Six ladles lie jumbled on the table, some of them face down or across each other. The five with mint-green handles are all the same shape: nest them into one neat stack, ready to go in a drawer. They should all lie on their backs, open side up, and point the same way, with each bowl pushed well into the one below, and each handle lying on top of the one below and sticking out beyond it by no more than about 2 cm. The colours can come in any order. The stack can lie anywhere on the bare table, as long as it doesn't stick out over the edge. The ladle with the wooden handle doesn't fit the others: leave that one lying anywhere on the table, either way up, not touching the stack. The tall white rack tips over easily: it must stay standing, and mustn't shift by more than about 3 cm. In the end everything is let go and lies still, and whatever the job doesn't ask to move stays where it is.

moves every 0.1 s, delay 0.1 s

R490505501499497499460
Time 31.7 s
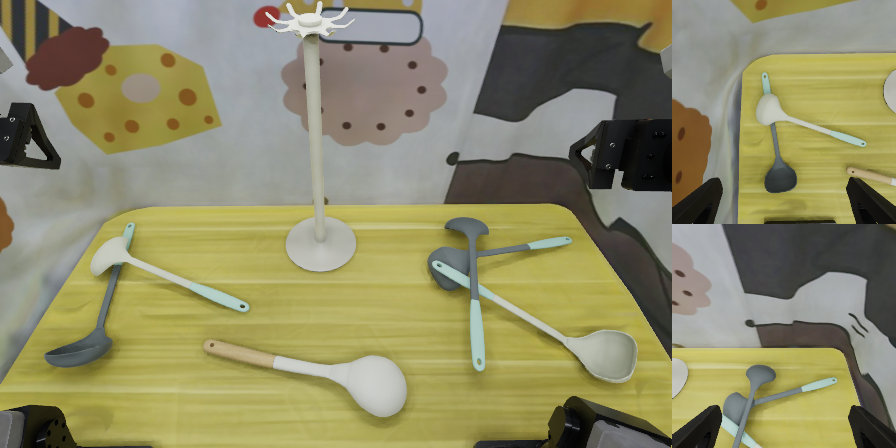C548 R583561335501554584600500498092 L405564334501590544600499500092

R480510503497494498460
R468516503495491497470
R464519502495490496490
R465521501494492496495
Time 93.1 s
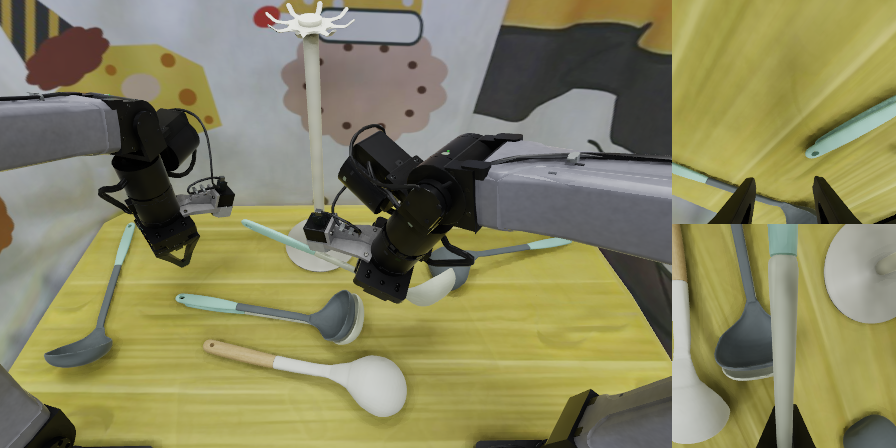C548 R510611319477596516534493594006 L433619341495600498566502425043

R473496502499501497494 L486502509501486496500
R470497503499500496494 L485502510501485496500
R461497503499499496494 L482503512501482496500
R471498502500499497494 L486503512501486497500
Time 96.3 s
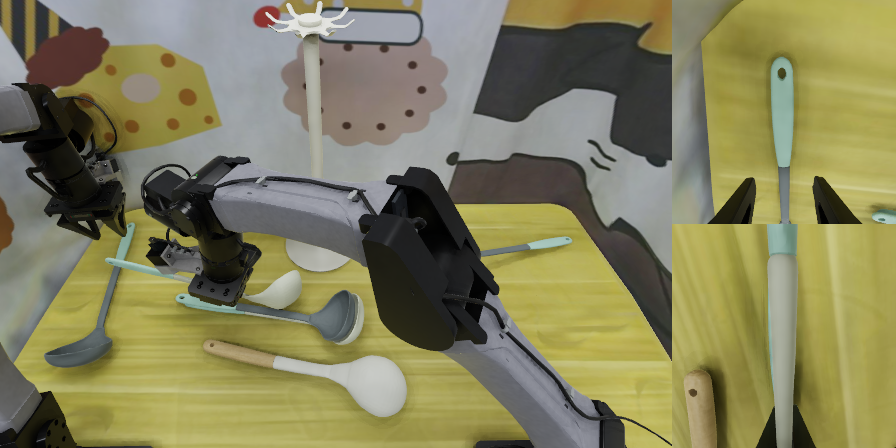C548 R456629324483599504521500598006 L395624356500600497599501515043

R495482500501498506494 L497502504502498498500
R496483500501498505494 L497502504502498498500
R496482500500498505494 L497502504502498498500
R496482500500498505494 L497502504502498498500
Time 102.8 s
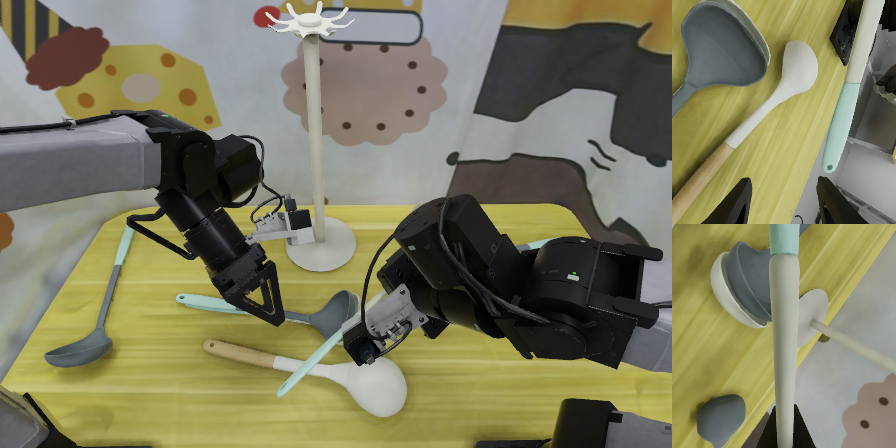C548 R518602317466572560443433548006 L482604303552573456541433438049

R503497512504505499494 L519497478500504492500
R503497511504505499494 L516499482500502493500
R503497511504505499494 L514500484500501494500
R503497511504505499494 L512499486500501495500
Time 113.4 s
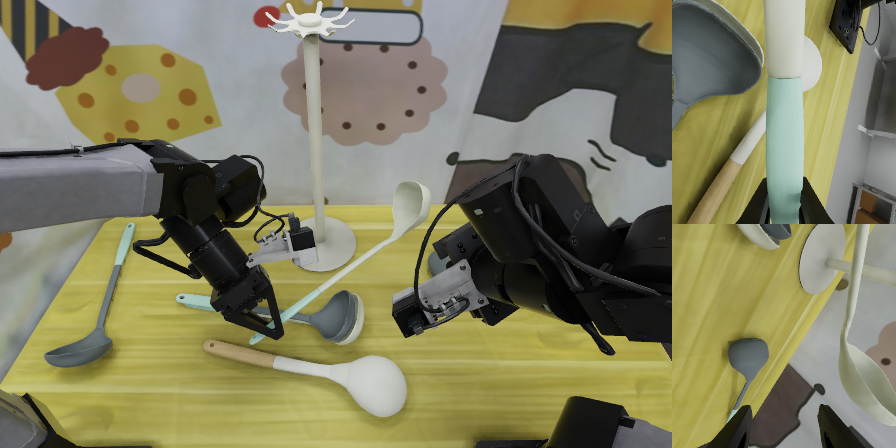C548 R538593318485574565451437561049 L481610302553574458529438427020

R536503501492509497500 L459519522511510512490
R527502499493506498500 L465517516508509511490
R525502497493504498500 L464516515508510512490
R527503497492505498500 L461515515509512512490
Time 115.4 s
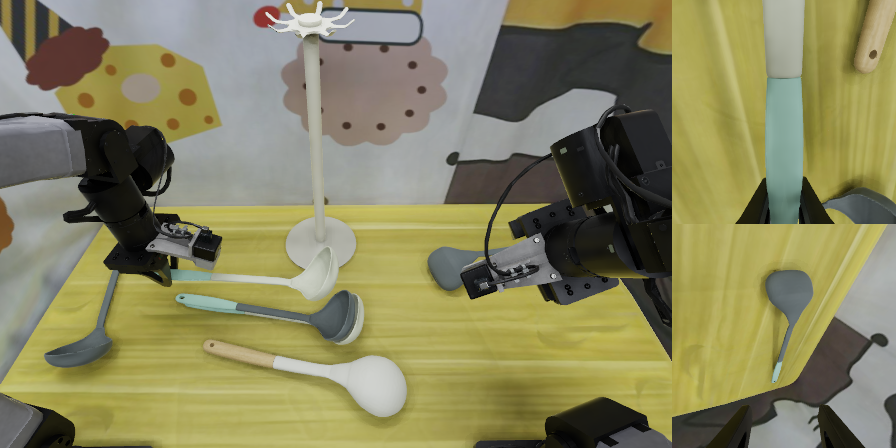C548 R564592320507583556465450579049 L433620328508599494488495401020

R496504498497499502500 L492512500504502506490
R497504498497499502500 L494512499503501505490
R497503498498499502500 L495513497501500505490
R497503498498499502500 L496513496501500505490
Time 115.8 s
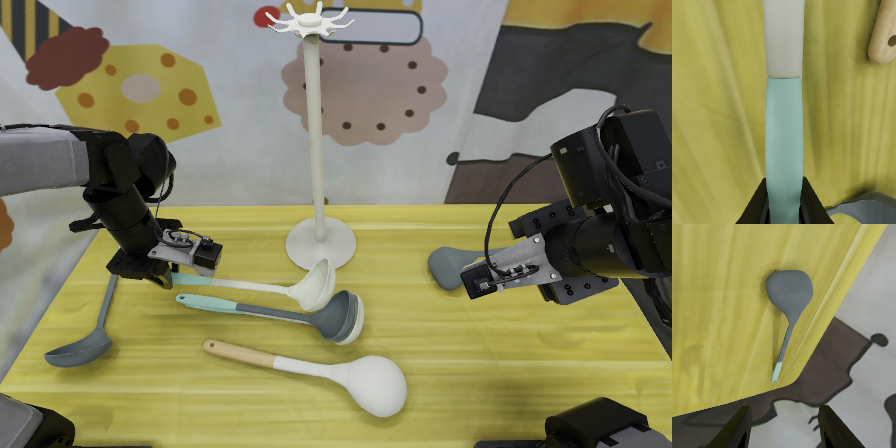C548 R564592320507583556465450579049 L433623329507600497485498401020

R497504498497499502500 L497514495500500505490
R496504498497499502500 L496513494500500505490
R496504498497499502500 L496510494499499505490
R497503498497499502500 L496509494499499505490
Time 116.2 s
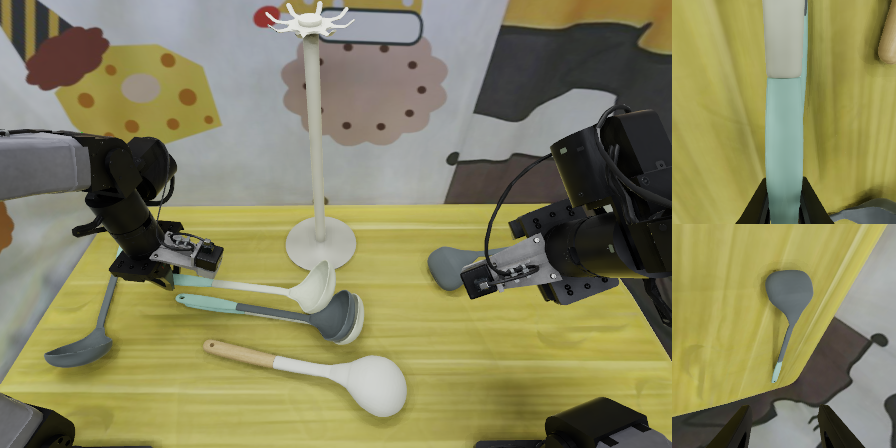C548 R564592320507583556465450579049 L433624330507600498485499401020

R497503498498499502500 L496508493499499505490
R497503498498499502500 L496508493499499505490
R497503498497499502500 L495508493498499505490
R497504498497499502500 L496508492498499505490
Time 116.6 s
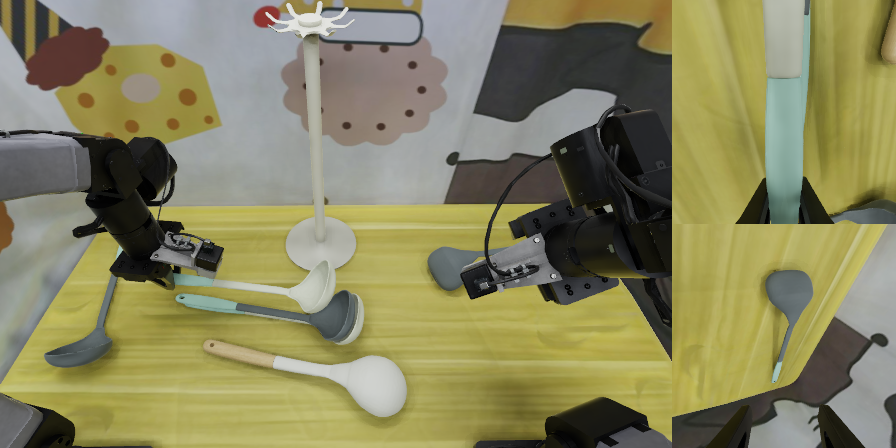C548 R564592320507583556465450579049 L433625330507600499485500401020

R496504498497499502500 L496508493498499505490
R497503498498499502500 L495508493498499505490
R497503498497499502500 L495508493498499505490
R497504498497499502500 L496508493498499505490
R496504498497499502500 L496508493498499505490
R497503498498499502500 L495508493498499505490
R497503498498499502500 L496508493498499505490
R497503498497499502500 L496508492498499505490
R497504498497499502500 L495508493498499505490
R496504498497499502500 L496508493498499505490
R497503498498499502500 L496508493498499505490
R497503498497499502500 L496508493498499505490
R497503498497499502500 L496508493498499505490
R496504498497499502500 L495508493498499505490
R497503498498499502500 L496507493498499504490
R497503498498499502500 L497505495499499503490
R497504498497499502500 L498504497
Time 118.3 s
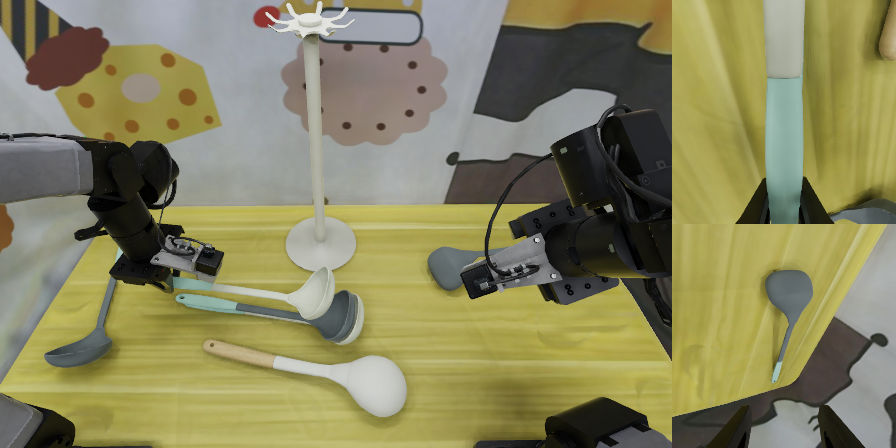C548 R564592320507583556465450579049 L432625329505600498485499401020

R497504498497499501500 L498504497
R496504498497499502500 L498504497
R497503498498499502500 L498503497
R497503498498499502500 L500505496498499503490
R497504498497499502500 L502506496498499504490
R496504498497499502500 L505509495497500505490
R496504498497499502500 L506510495496500506490
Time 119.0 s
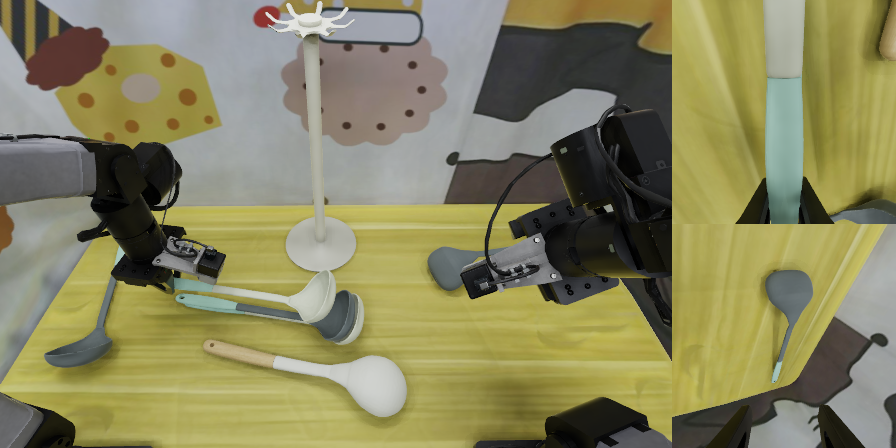C548 R564592320507583556465450579049 L433626328503600497484498401020

R497503498497499502500 L504509496497499506490
R497503498498499502500 L504507498498498505490
R497503498498499502500 L503505499499498504490
R497504498497499502500 L504505500499498503490
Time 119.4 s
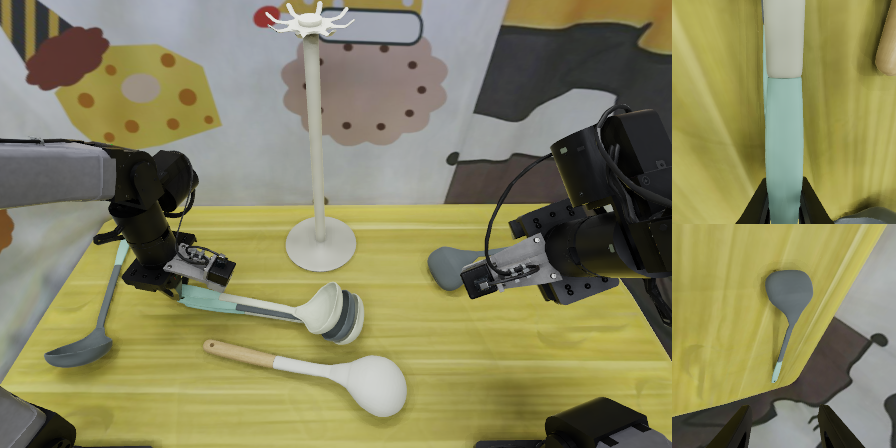C548 R564592320507583556465450579049 L435629327499600494482494402020

R497504498497499502500 L504505500500498503490
R497504498497499502500 L504504501500498503490
R497504498497499502500 L502503501500498502490
R496504498497499502500 L500503501500498502490
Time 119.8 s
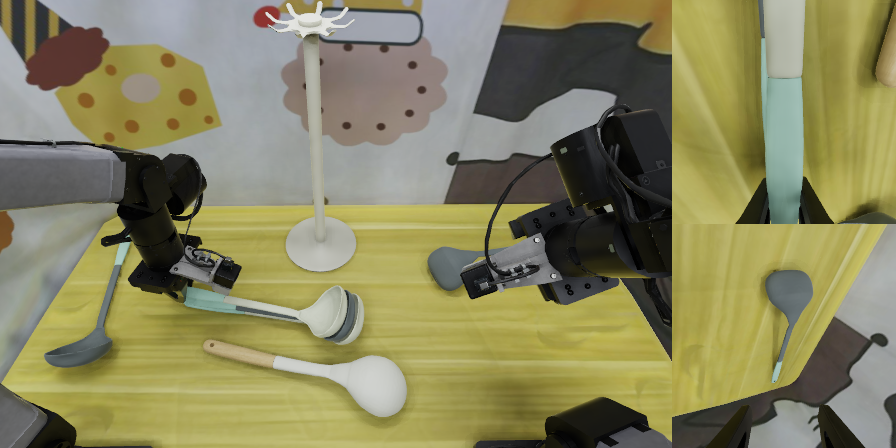C548 R564592320507583556465450579049 L437630327498600493482493402020

R496503498498499502500 L499502502
R497503498498499502500 L499502501
R497503498497499502500 L499502501
R497504498497499501500 L499502501
R497504498497499502500 L499502501
R497503498498499502500 L499502501
R497503498498499502500
R497504498497499502500 L499502500
R497504498497499502500
R497504498497499502500
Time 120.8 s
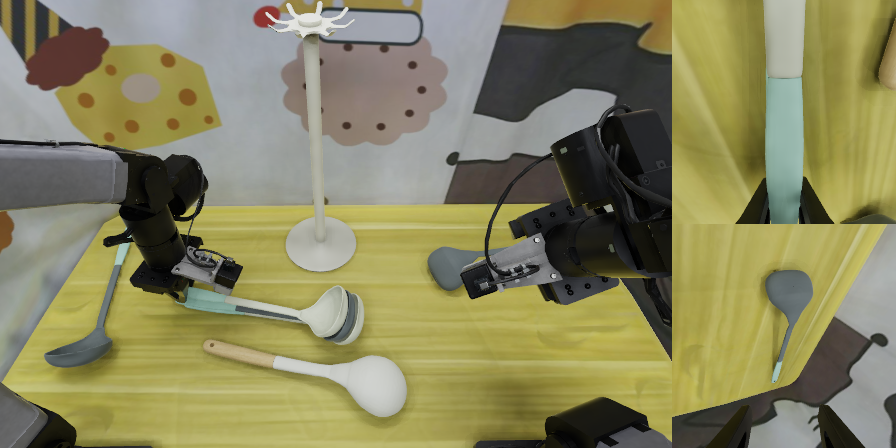C548 R564592320507583556465450579049 L437630327498600494482493402020

R497504498497499502500
R497504498497499502500
R497504498497499502500
R497503498498499502500
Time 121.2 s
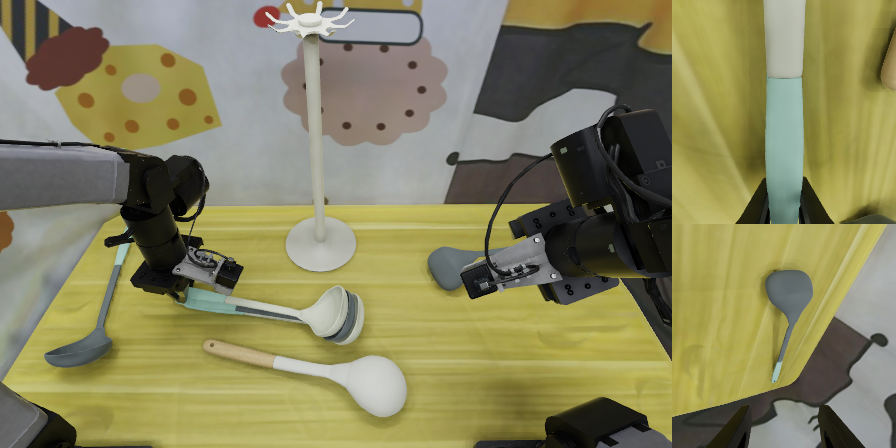C548 R564592320507583556465450579049 L437630327497600493483493402020

R497503498498499502500
R497503498
R497503498
R497504498
R497504498
R498504498
R497504498
R497504498497499501500
R497504498
R500509505494500501494 L502500500
R503513512491500501495 L503500500
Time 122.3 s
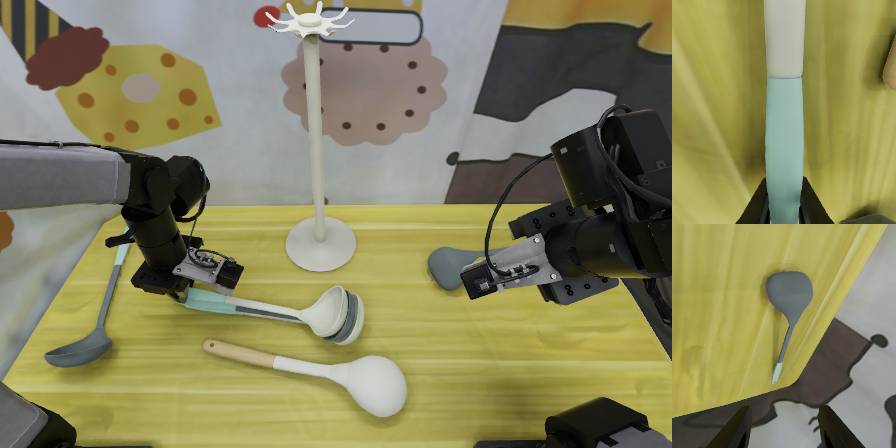C548 R564592320507583555466450579048 L437630327497600493484493402020

R507520522486501501500 L505500500
R509525529484501501500 L505499500
R507522530486499502500 L506499500
R507522532488499503500 L505499500
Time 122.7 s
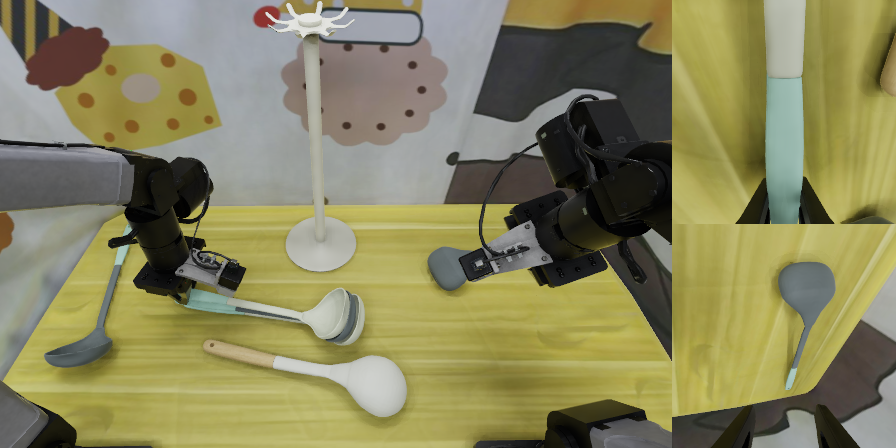C548 R568600326511591539469466589044 L438631326496600493483493402020

R508520532489498504500 L504499501
R510523533487499504500 L502499501
R512527532486499504500 L502499501500499499525
R512529530486499504500 L502499501500499499525
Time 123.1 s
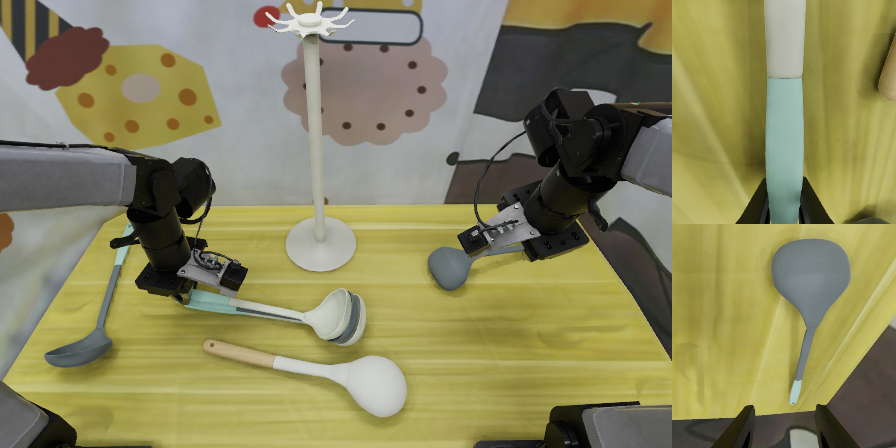C548 R573607336511596524472479594044 L438631326496600493483493402021

R513529528486499504500 L502499501500499499521
R511528524487499504500 L502499501
R510527520487499504500 L502499501
R505520508490499503500 L502492502
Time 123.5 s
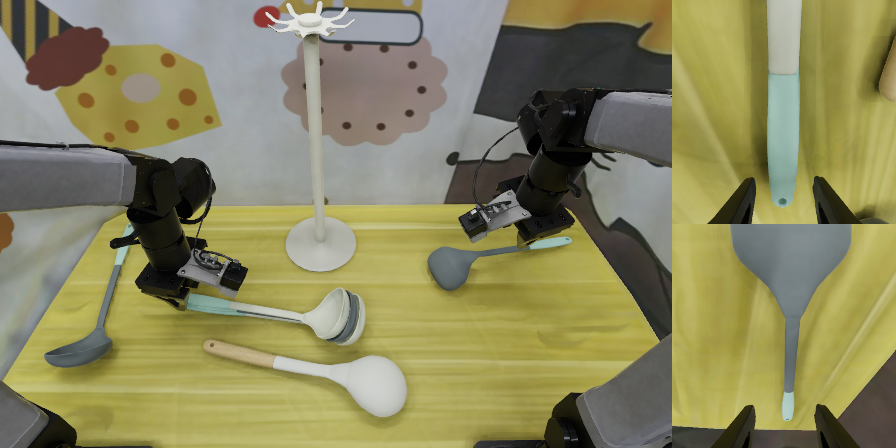C548 R578615348510599512473491596044 L438631326496600493484493402043

R500513498492498503500 L502484502
R497507491494498503500 L501471501
R496505490494499503500 L500461495
R496505491495499503500 L497456492497499501500
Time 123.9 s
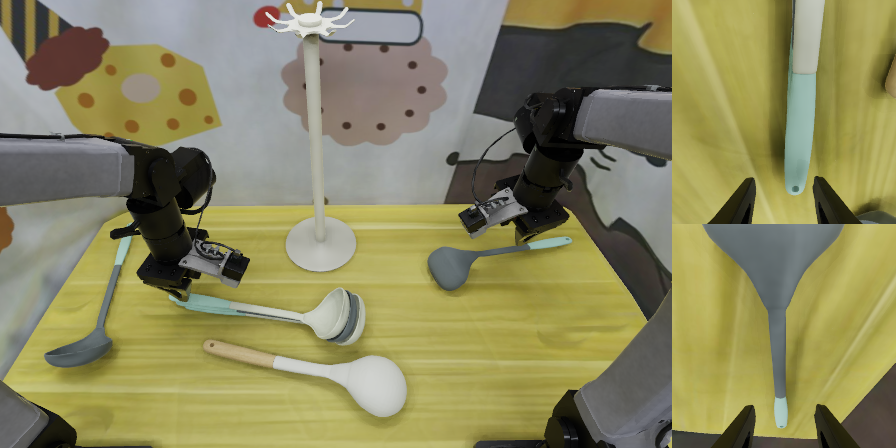C548 R580618351510599509473494596044 L439627329497600496484495401043

R496505490495499503500 L494453490498498501500
R496506490494499503500 L489463491498491501500
R496506490494499503500 L483473493497485501500
R496506490494499503500 L478485497497479501500
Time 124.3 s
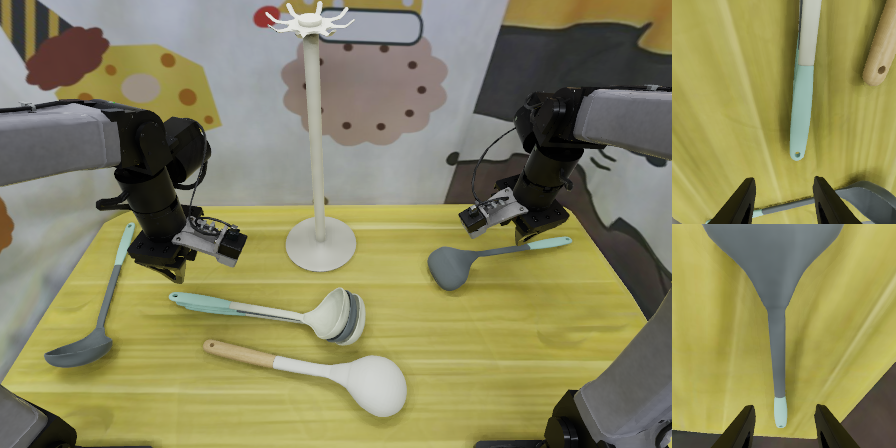C548 R580618351510599510473493596044 L440616331497600496487496401043

R496506490494499503500 L474492502498474501500
R496506490494499503500 L474497505498472500500
R497505491495500503500 L476499507498472500500
R498504493496500502500 L477501509498471500500
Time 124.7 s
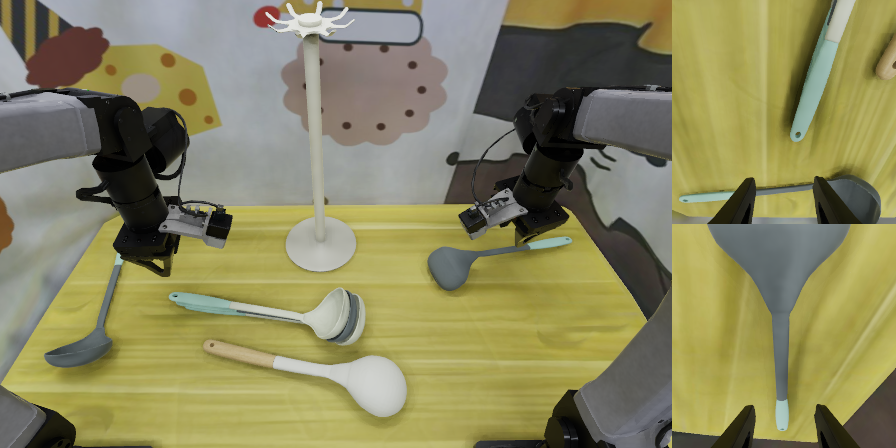C548 R579618350508599508472495596044 L433614333497600496510496401043

R499503495 L478503509498471500500
R499502497 L478503510498471500500
R500502497 L478503511499471500500
R500502497 L479503513500470500500
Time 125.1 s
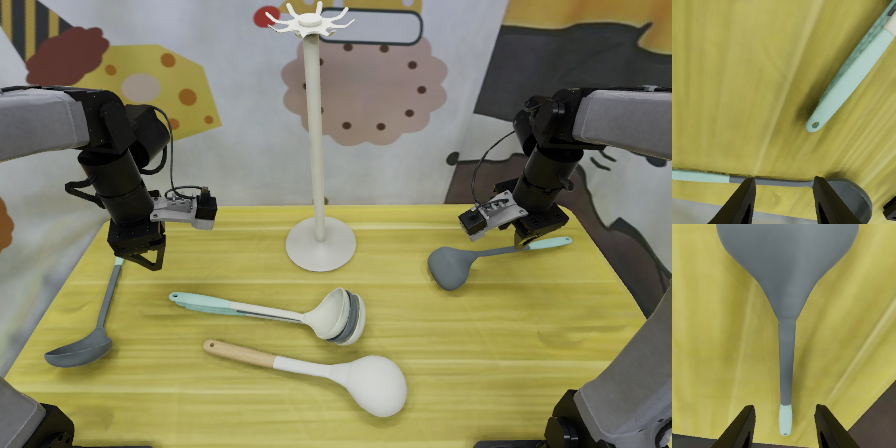C548 R579619349507600506472496596044 L426616337498600494537495407043

R500502498 L479503513501470499500
R500502498 L478504514501470499500
R500502498 L478504516502470499500
R500502498 L478504517502471500500
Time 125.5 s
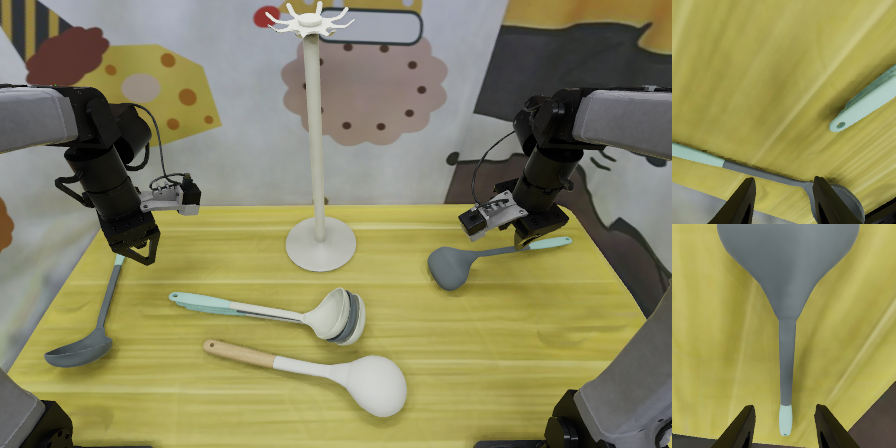C548 R579619349507600506472496596044 L420617340499600493562495422043

R500502498 L478504517502471500500
R500501498 L478504517503471500500
R500501498 L477504517503470500500
L477504517503470500500
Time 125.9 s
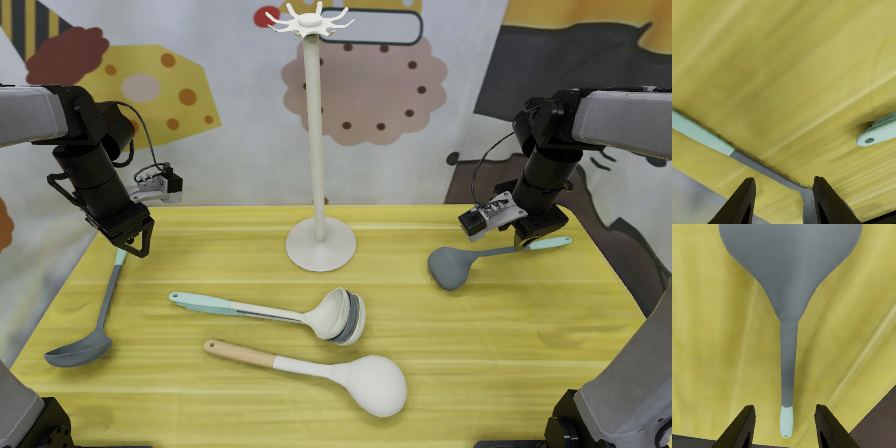C548 R579619349507600505472497596044 L413619345500600493581496442043

L476504517503470500500
L476504517503470500500
L476504517502470500500
L476504518503470500500
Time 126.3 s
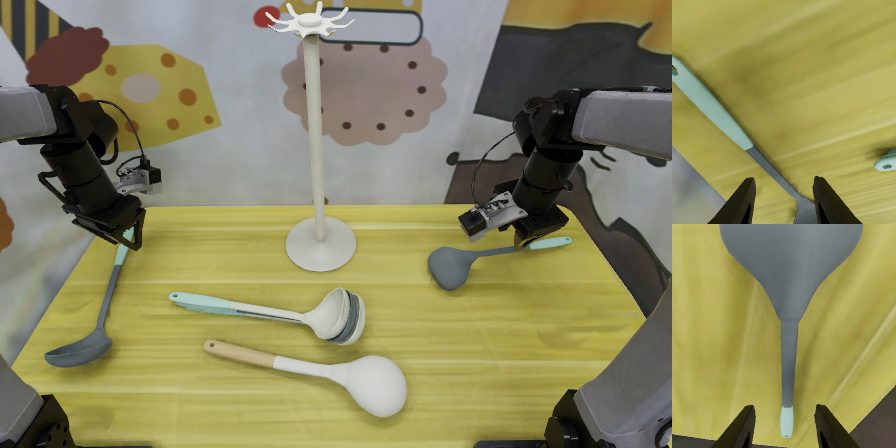C548 R579619349507600505472497596044 L407621349501600495594497467043

L477505517503472500500
L482503512502478499500
L484502511502481499500
L486502510502483500500
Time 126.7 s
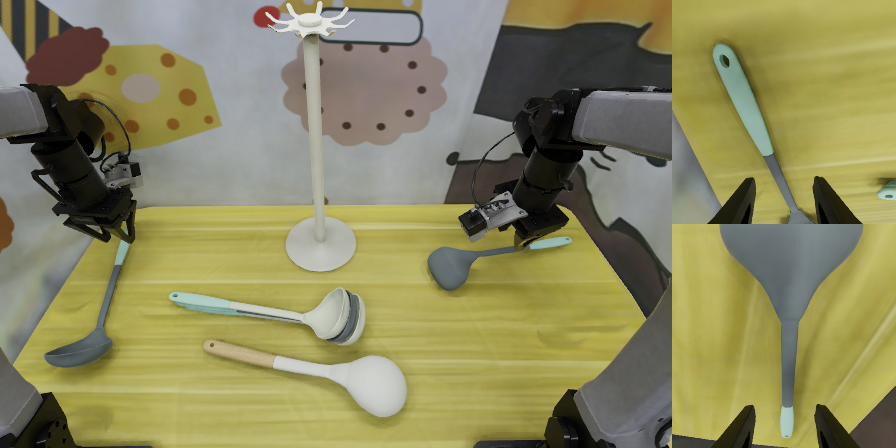C548 R579619349507600505473497596044 L401622353502600496600498491043

L486502509502484500500
L486502509502485500500
L487501508502488500500
L487501508502489500500
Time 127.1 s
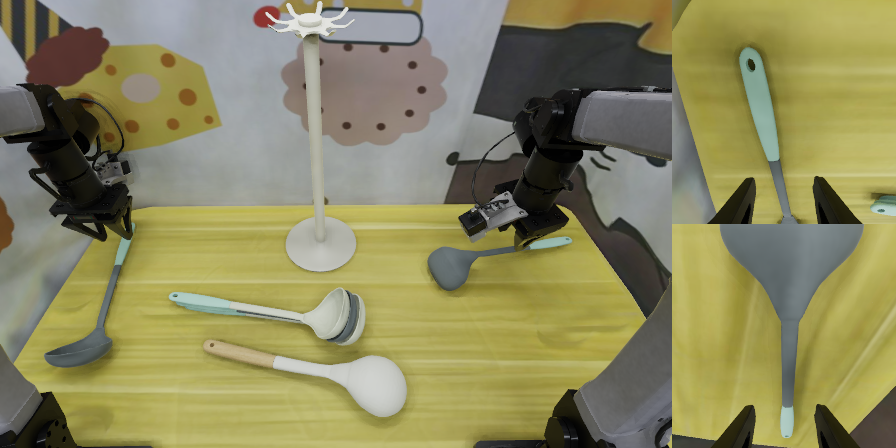C548 R579619349507600505473497596044 L399623355502600496600498504043

L487502507502489500500
L487502507502489500500
L489502506502492500500
L491500505502494500500
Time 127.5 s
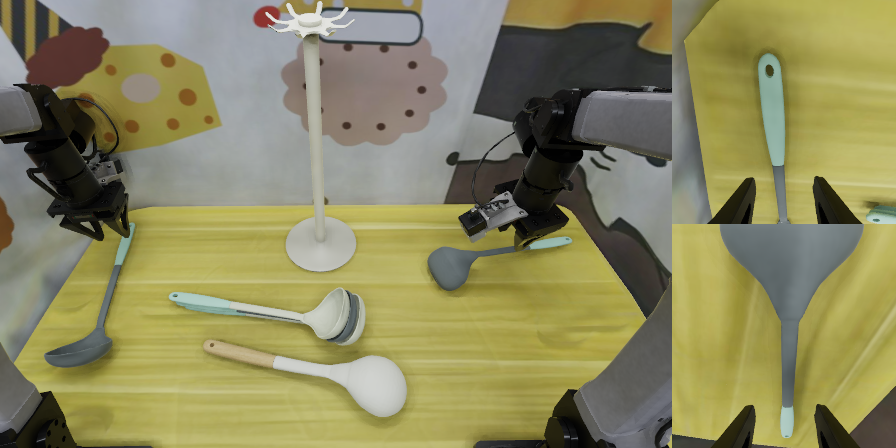C548 R579619349507600505473497596044 L397624356502600497599498513043

L492500505502496500500
L492499504502497500500
L493500504
L493500503
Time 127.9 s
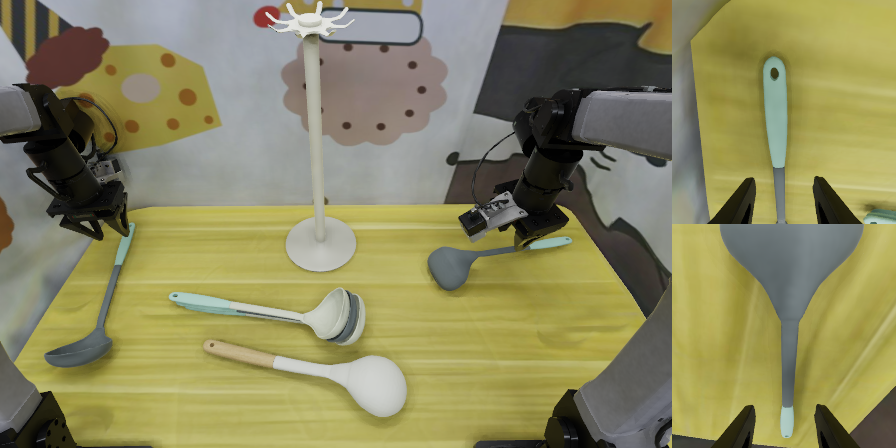C548 R579619349507600505473497596044 L396624356502600497599498515043

L493500503
L493500503
L493500503
L493500503
L493500503
L496500503
L498500502
hold
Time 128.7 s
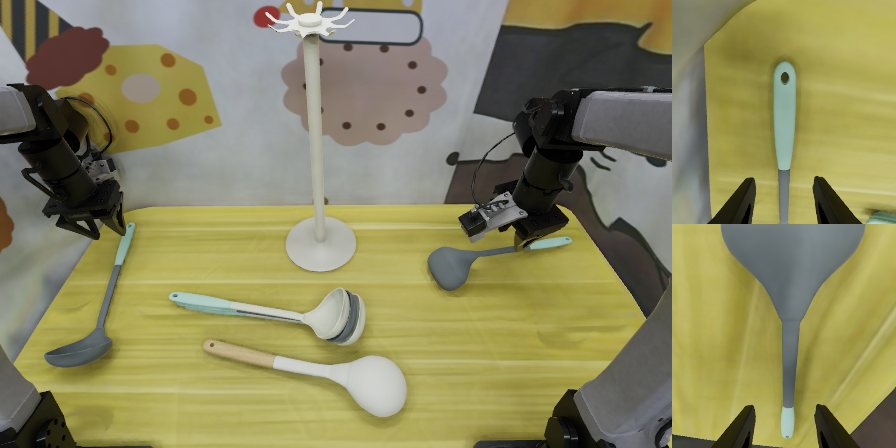C548 R579619349507600505473497596044 L395624357502600498598498517043

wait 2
L500505501
L500509501
L500518500
L501524498
